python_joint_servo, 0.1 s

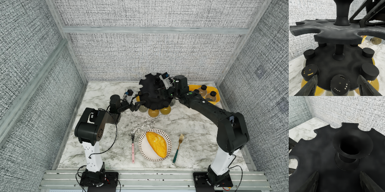R joints 25 104 82 -6 -14 -6, 476 -36 231, 67 58 -46, 65 -76 -2, 67. L joints -11 111 50 54 43 3, 447 97 156, 57 -81 -10, -81 -58 4, 67. Camera -126 66 888, 63 0 -77, 0 -100 0
right.servo_j([0.435, 1.822, 1.438, -0.107, -0.247, -0.106])
right.gripper.move(0.067)
left.servo_j([-0.189, 1.944, 0.866, 0.939, 0.749, 0.054])
left.gripper.move(0.067)

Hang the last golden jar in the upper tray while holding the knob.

right.servo_j([0.401, 1.655, 1.291, -0.037, -0.144, -0.033])
right.gripper.move(0.068)
left.servo_j([-0.139, 1.809, 0.980, 0.536, 0.866, 0.188])
left.gripper.move(0.068)
